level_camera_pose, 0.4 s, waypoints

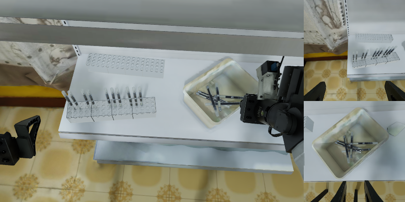R 262 520 257, -1 81 58, 100 6 -7, 30. L -279 401 164, 6 54 84, 100 0 -8, 92. Camera 711, 0 89 46, 100 0 0
R566630314499581558600506493030 L430600291506554584600500492092

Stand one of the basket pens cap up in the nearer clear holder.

R559648332504591540599500489030
